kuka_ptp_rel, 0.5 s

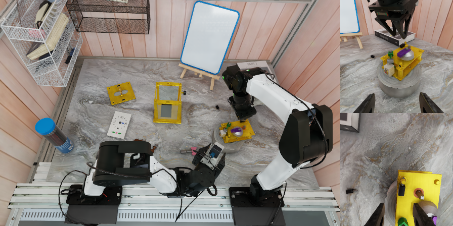R joints 17 96 77 -72 21 92, 297 -271 137, 8 -34 -94, -96 -27 2, 34. L joints -88 115 49 52 -51 -12, 145 -150 119, 80 -58 -16, -59 -81 0, 56. Camera -151 41 839, 54 -2 -84, 1 -100 2

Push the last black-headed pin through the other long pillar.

R: PTP_REL {A1 -5.07, A2 8.15, A3 2.36, A4 15.97, A5 -14.10, A6 -57.23}
R: GRIP(33.9)
L: GRIP(56.9)
